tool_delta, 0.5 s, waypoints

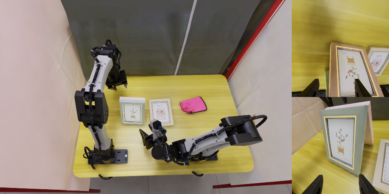R 5 834 279, -58 28 77, 81 26 52, 53. L -126 785 489, 19 98 -3, 96 -18 19, 53. Camera 944, 1 88 48, 100 -1 0

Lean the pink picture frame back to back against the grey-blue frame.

R500499492504500501501 L503501477498509501501
